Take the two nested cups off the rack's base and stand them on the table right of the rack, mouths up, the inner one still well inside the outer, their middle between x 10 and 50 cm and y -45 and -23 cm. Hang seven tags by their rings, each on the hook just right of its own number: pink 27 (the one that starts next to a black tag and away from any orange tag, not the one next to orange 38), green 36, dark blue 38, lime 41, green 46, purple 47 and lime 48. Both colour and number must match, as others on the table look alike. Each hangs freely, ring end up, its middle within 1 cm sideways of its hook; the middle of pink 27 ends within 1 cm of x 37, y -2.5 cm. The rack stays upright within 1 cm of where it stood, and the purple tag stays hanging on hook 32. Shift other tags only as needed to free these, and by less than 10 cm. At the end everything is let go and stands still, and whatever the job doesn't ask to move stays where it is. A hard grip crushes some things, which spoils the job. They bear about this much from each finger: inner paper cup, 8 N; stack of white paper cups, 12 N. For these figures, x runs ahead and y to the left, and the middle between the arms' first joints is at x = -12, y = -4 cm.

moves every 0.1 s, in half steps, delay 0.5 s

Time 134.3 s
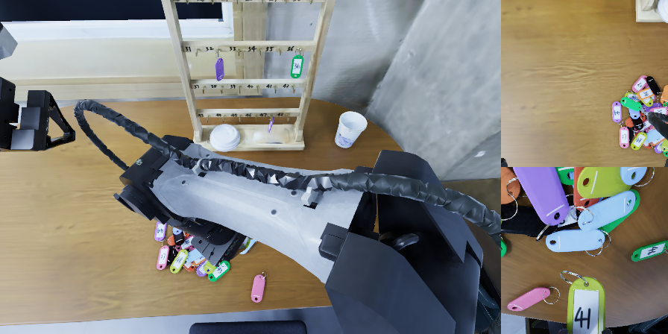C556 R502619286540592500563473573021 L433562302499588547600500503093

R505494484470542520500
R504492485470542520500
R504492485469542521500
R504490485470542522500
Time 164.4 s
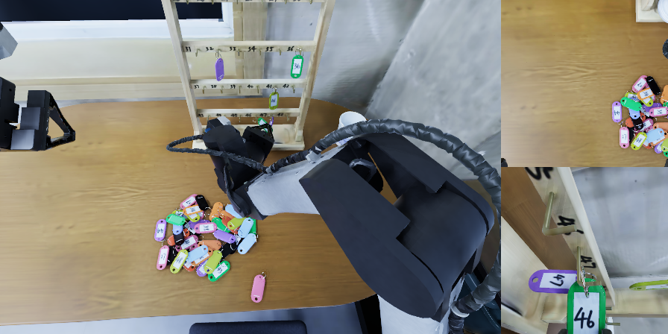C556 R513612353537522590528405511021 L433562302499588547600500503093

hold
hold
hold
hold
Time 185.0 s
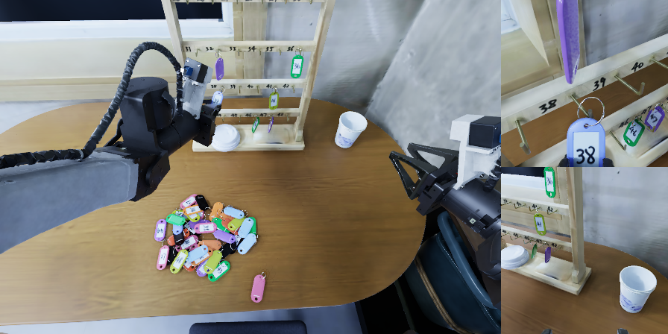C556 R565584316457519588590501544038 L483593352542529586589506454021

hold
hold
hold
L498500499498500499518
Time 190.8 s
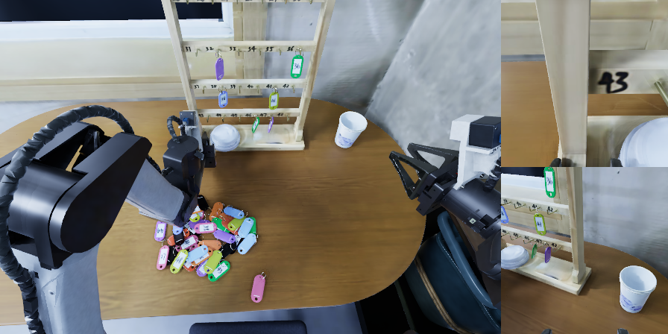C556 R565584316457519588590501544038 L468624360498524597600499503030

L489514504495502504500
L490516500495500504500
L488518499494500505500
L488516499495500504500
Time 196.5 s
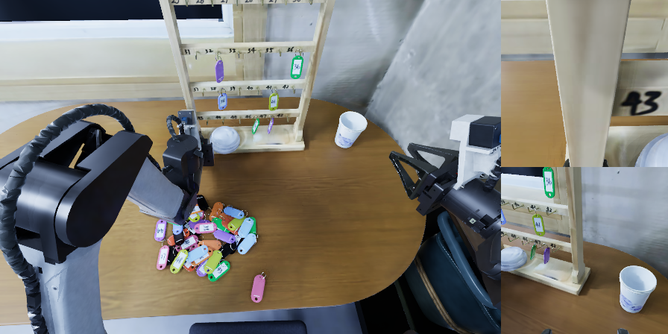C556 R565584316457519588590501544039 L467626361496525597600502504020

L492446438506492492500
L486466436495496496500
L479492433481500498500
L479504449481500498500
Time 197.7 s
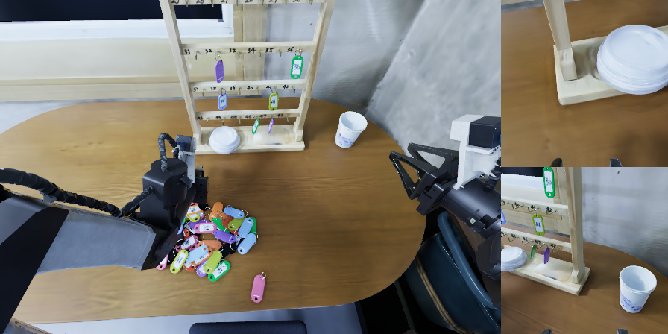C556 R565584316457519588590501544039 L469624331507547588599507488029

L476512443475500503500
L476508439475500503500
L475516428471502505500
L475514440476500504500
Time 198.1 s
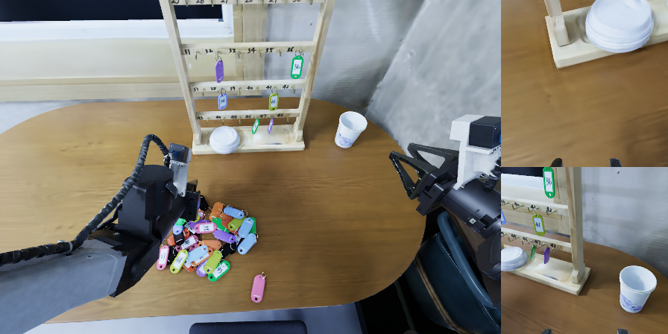C556 R565584316457519588590501544039 L468623320512558581598508480029

L476510436474502505500
L475516428468504506500
L477512442474500505500
L479502439475502506500
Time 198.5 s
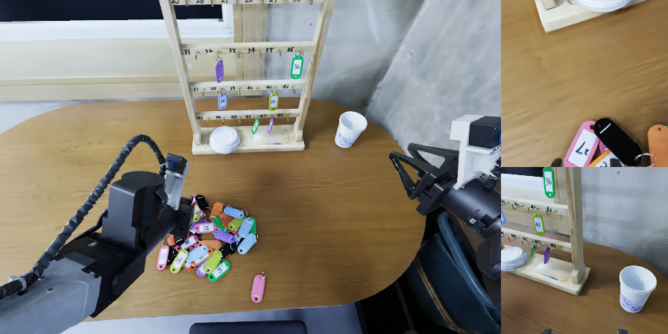C556 R565584316457519588590501544039 L467623311515566573596507473029

L479498433472504506500
L482492445478502506500
L482486448479502504500
L483490449478500506500
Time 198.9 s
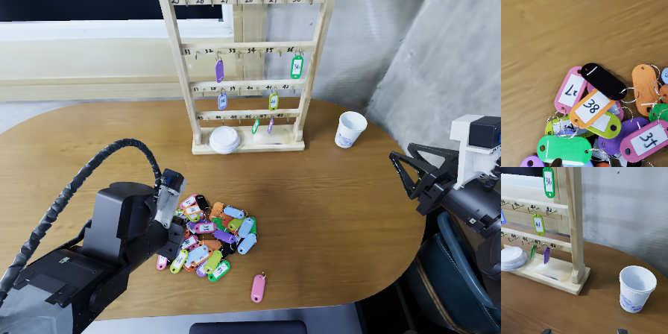C556 R565584316457519588590501544039 L465624299518576563594506466029

L482490451479500504500
L485488461482500504500
L486488476488498503500
L487484485493496502500
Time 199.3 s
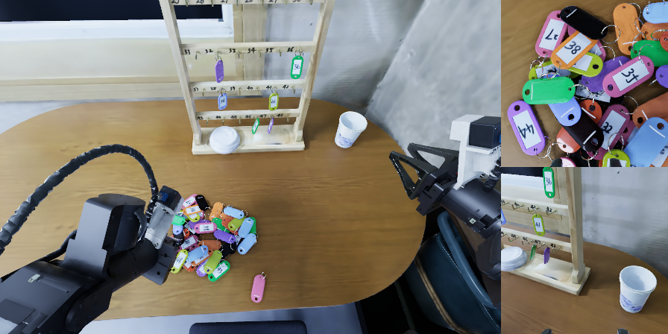C556 R565584316457519588590501544039 L463625287519585550591504458029

L489480491496494502500
L492476497500494500500
L493476500502494501500
L493478500502494501500
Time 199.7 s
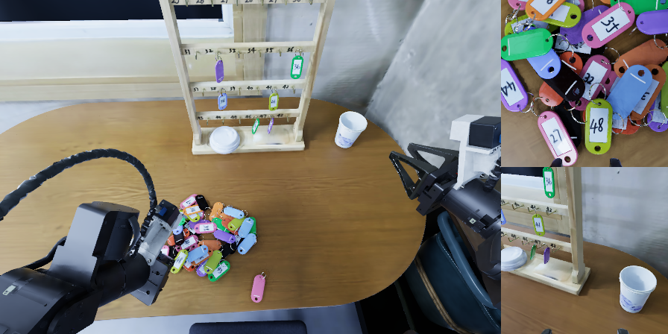C556 R565584316457519588590501544039 L462625279520590540589501454029

L493476500502494501500
L493476502502494501500
L494478508503494500500
L495482514503492500500
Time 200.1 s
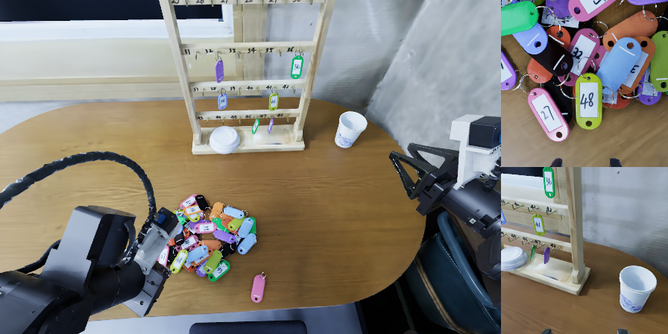C556 R565584316457519588590501544039 L461625275520592535587500451029

L497484518504492501500
L497482520506490499500
L496482522507490500500
L495486519506490499500
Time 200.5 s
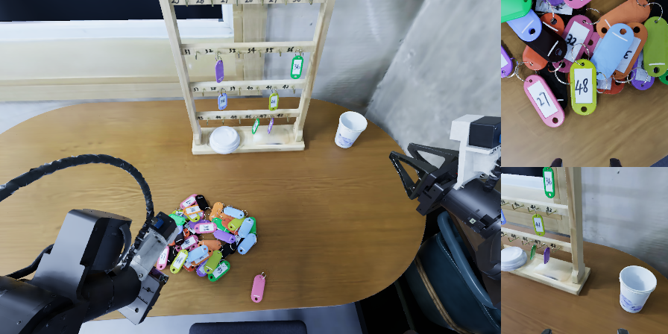C556 R565584316457519588590501544039 L461623272520592533586499450029

L495492514504490501500
L494496511502492501500
L495496509503494500500
L500498507
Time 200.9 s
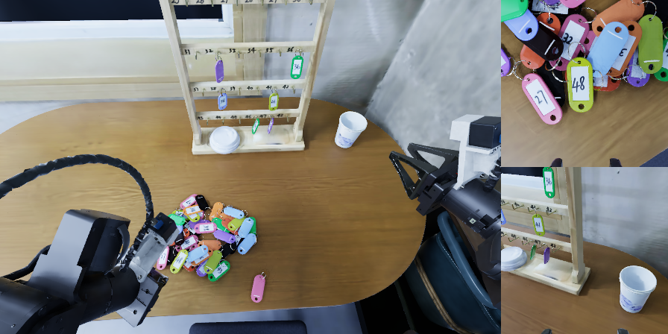C556 R565584316457519588590501544039 L461622272521592534586499449029

L499498504
hold
hold
hold
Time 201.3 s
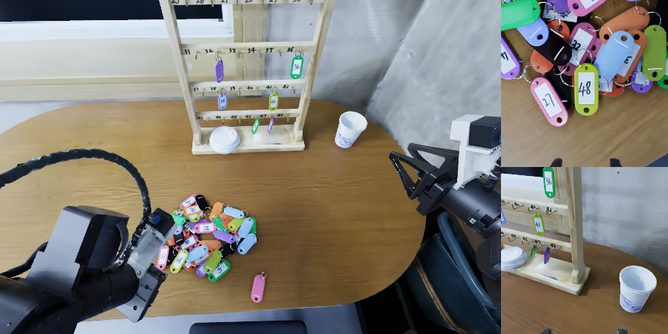C556 R565584316457519588590501544039 L461621273519592535587500451029

hold
L513502525515502494500
L528502552528504486500
L532530553531504483500
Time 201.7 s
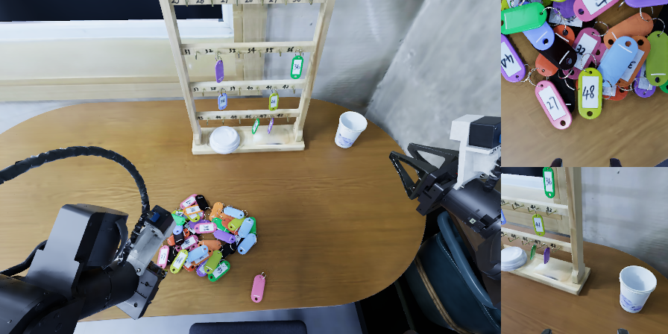C556 R565584316457519588590501544039 L460621274519591536588500453029

L533548538526506482500
L532552527521506483500
L529536525519506485500
L523524516511504489500
L516520505505504494500
L510522493498504496500
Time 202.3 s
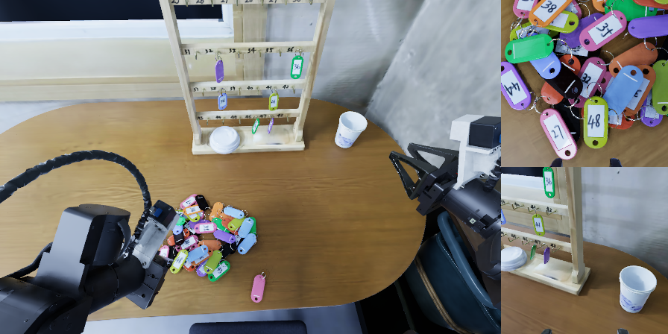C556 R565584316457519588590501544039 L462624279522587544588501453029

L507528485493504500500
L505526484493504500500
L505526484493504500500
L505528484493504500500
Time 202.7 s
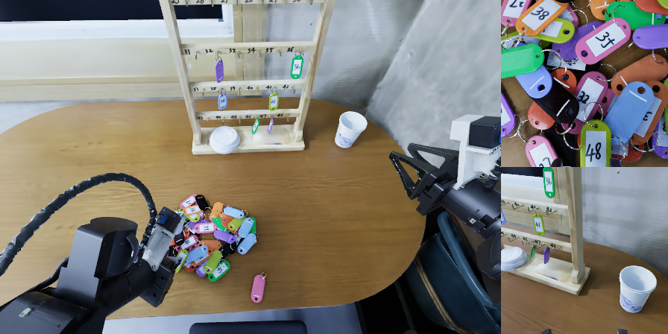C556 R565584316457519588590501544039 L464630283527581552588501453029

L505532481493504500500
L505530481493504500500
L507524485493504500500
L506516489496504499500
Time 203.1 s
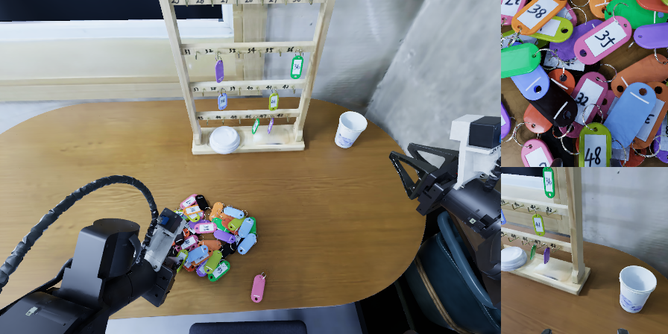C556 R565584316457519588590501544039 L464631282527582551588500453029

L506514489
L506512489
L506514489
L506512489
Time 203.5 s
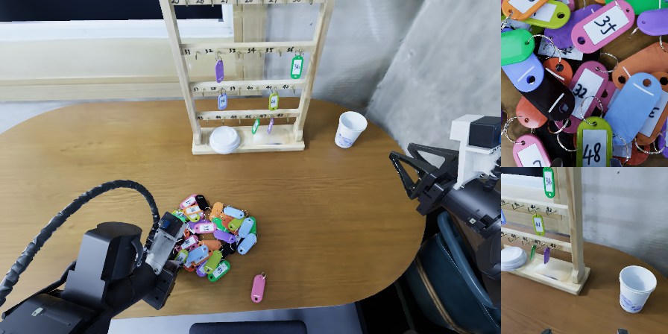C556 R565584316457519588590501544039 L464634281526583549588500453029

L503508492
L502506494
L502506494
L502504494
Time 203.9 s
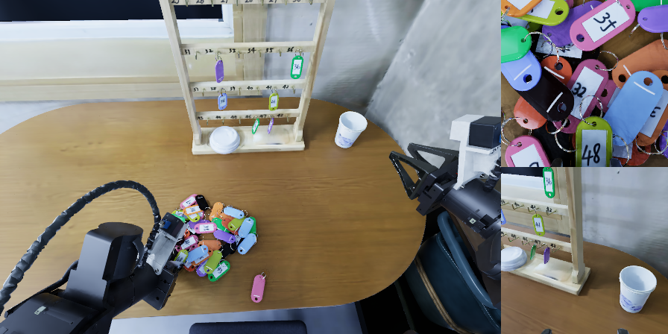C556 R565584316457519588590501544039 L464635281526583548588500452029

L500504493
L499504494
L499504494
L499504494
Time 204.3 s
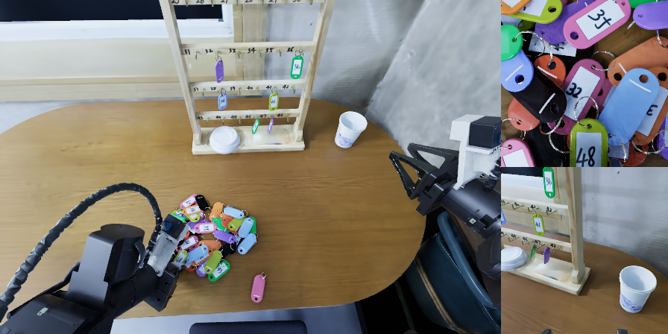C556 R565584316457519588590501544039 L465635280527583548587500452029

L499504494
L499504494
L499504494
L499504494497500500495
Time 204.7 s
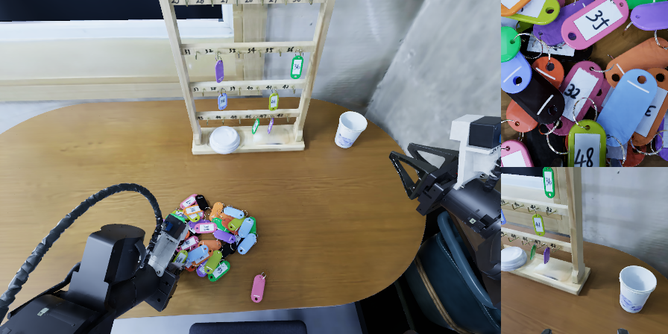C556 R565584316457519588590501544039 L465635280528583548587499451029

L498504496497500500495
L498504496497500500492
L498504496497500500492
L498504496497500500492
L498504496497500500492
L498504496497500500495
L498504496497500500495
L499504494499502502506
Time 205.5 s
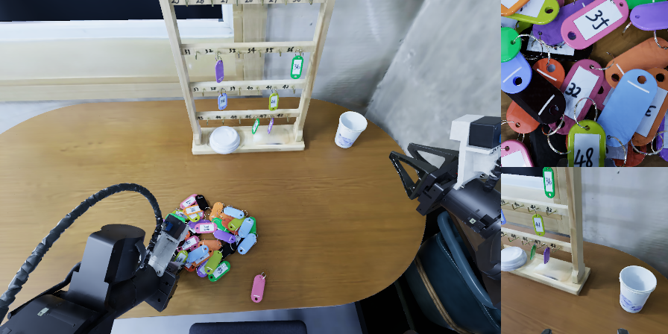C556 R565584316457519588590501544039 L465635280528583548587499451021

L499504494
L499504494
L498504496
L500504497
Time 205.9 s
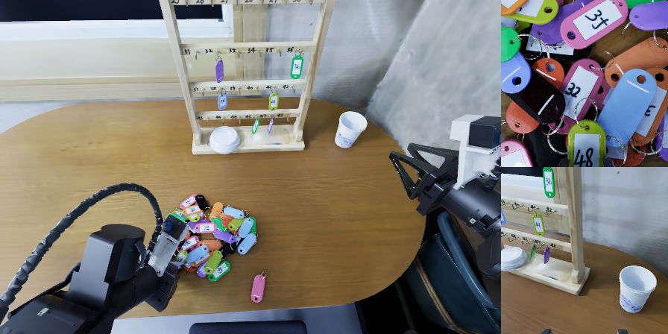C556 R565584316457519588590501544039 L465635280528583548587499451021

hold
L500502497
L500502497
hold
L493484487493498502500
L488466473488498503500
L496434502498490499500
L508406542515484494500
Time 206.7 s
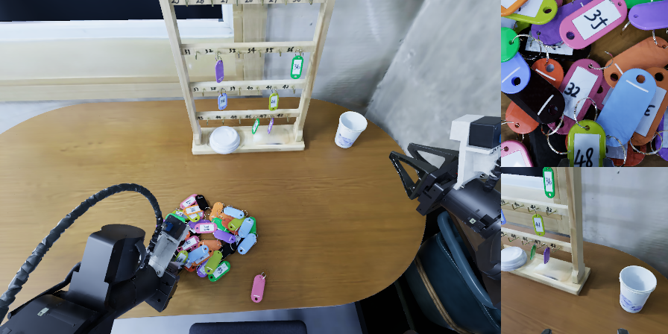C556 R565584316457519588590501544039 L465635280528583548587499451021

L531400584531478486500
L547408607539476482500
L555420616540474481500
L545422608542476482500
L554410620547474478500
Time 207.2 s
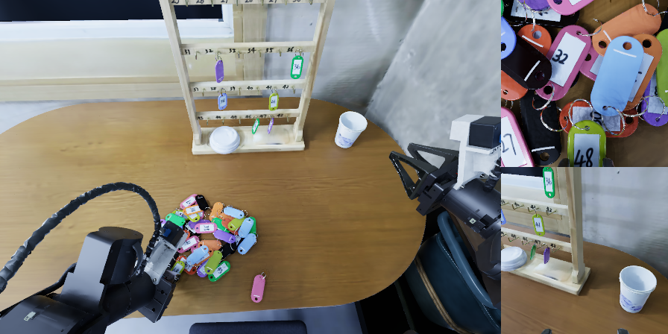C556 R565584316457519588590501544039 L464632275527587541588495452021

L543412604546478480500
L557410612544478479500
L563412614543478477500
L556412604541482479500
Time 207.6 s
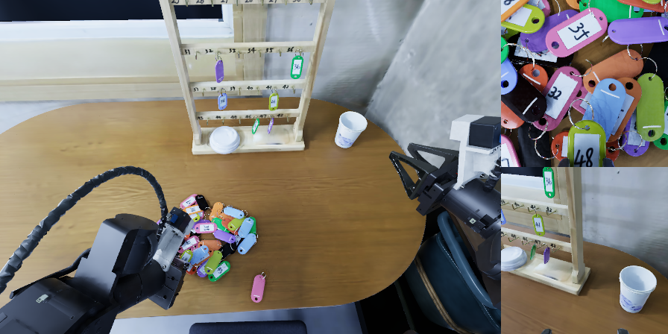C556 R565584316457519588590501544039 L469630280527586543590494456021

L561410610544480476500
L569408617545476474500
L563414604540480478500
L563412604541480476500
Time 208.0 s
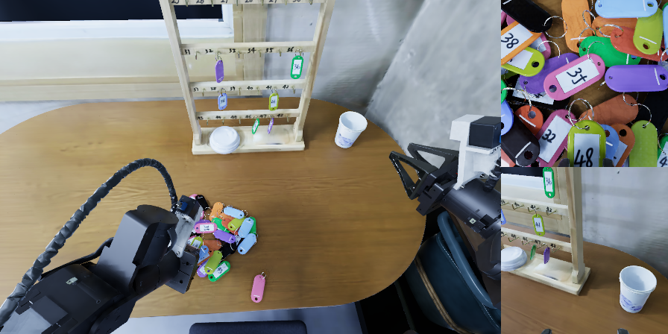C556 R565584316457519588590501544039 L474629286526584548592494461021

L568408611544478473500
L581412621544476473500
L566414604540478475500
L563410602541478473500
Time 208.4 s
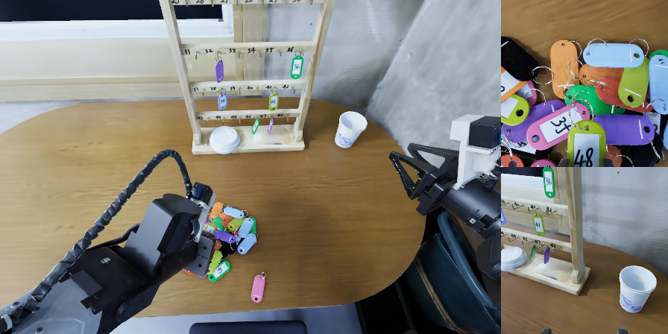C556 R565584316457519588590501544039 L482629295526581553594493465021

L568408605541476473500
L582412616541476473500
L567416600538478474500
L561414595538478474500
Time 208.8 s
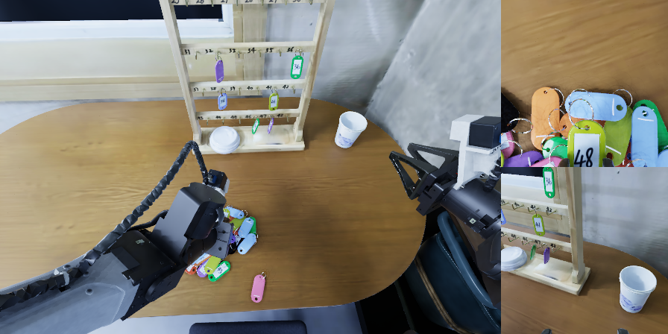C556 R565584316457519588590501544039 L489628302525577558595492469021

L565412599539476472500
L581414611539476472500
L583414612540474471500
L581412611540474471500
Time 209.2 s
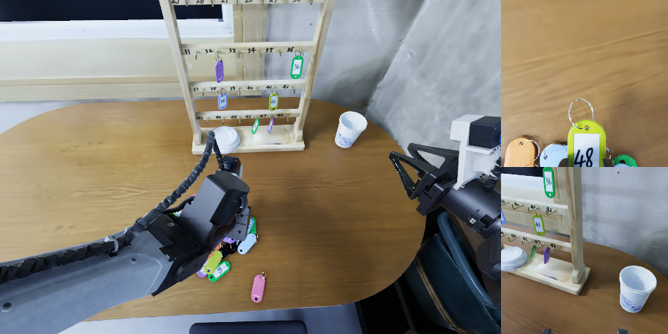C556 R565584316457519588590501544039 L497626311524572565596490475021

L580410610540472471500
L578412605538474471500
L558418585535478474500
L549422573532480474500
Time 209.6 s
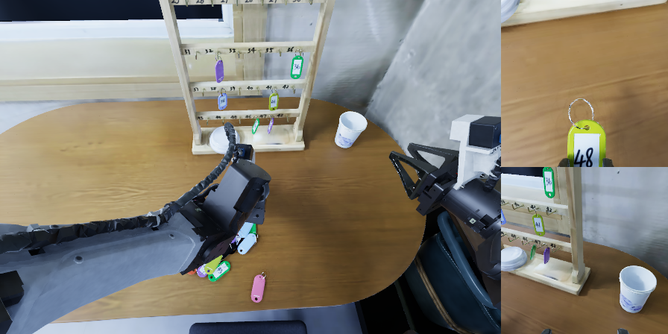C556 R565584316457519588590501544039 L505625320522568570597488481021

L546426568531482476500
L551426568530484478500
L550426563530486478500
L544426557529486479500
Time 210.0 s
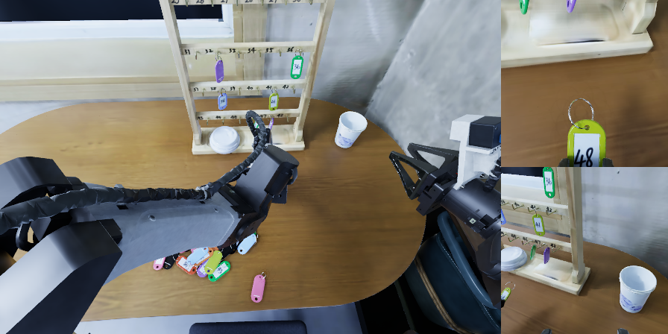C556 R565584316457519588590501544039 L515622331520561576598484487021

L540428553527488478500
L537428551526488480500
L535430550526488480500
L535430550526488480500
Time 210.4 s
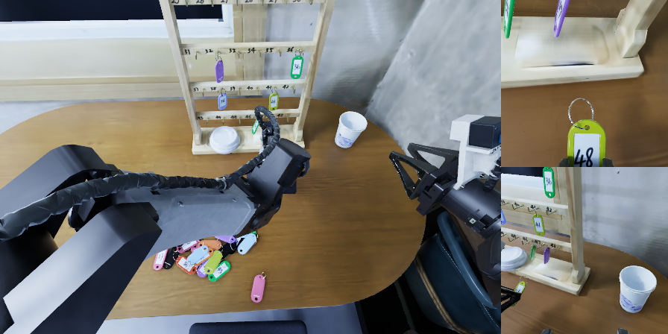C556 R565584316457519588590501544039 L519622335519559579598482490021

L535434547525488481500
L530434543525490481500
L526434538525490481500
L523434536523490483500
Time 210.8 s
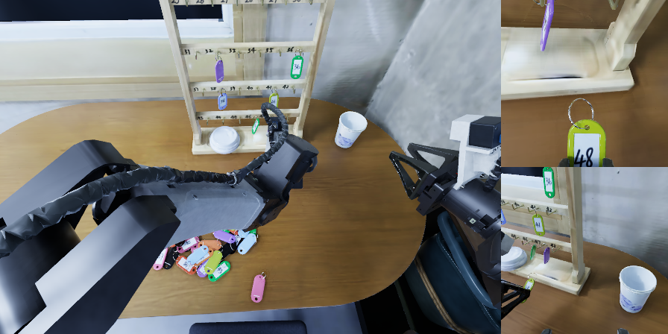C556 R565584316457519588590501544039 L522621338519557580598481491021

L523434536523490483500
L523434536523490483500
L523436536523490483500
L520442530521492483500
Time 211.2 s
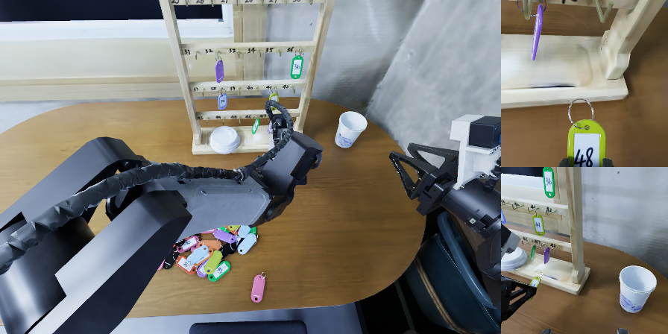C556 R565584316457519588590501544039 L523621339519556581598480491021

L513456523515494487500
L507474513510496490500
L504486508506498495500
L503496502
hold
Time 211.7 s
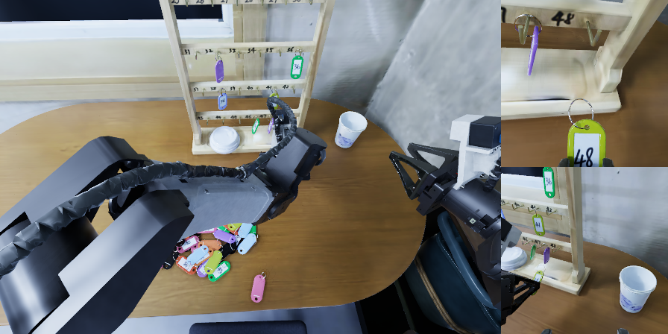C556 R565584316457519588590501544039 L525616342518550584597477493021

hold
hold
hold
hold
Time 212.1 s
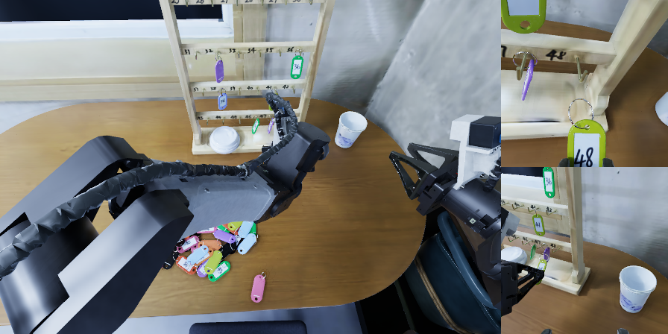C556 R565584316457519588590501544039 L526612344518545587596474494021

hold
hold
hold
hold
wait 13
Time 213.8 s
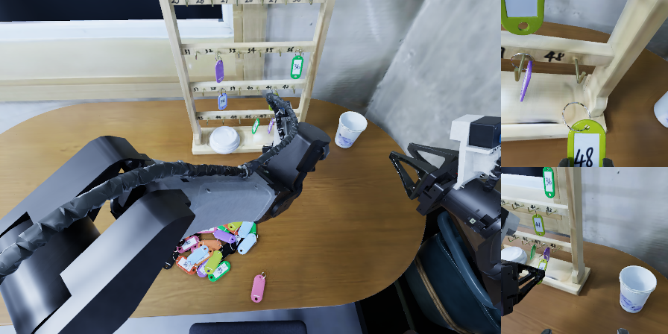C556 R565584316457519588590501544039 L526613344518545587596473493021

hold
hold
hold
hold
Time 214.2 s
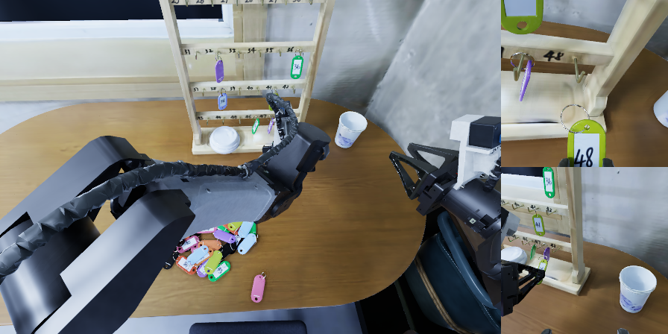C556 R565584316457519588590501544039 L526613344519545587596473493021

hold
hold
hold
hold
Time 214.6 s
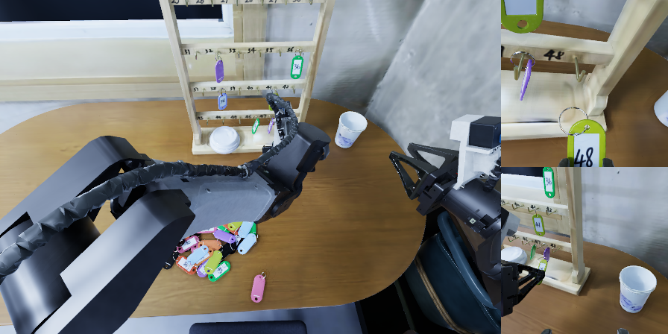C556 R565584316457519588590501544039 L526613344519546587596473493021

hold
hold
hold
hold
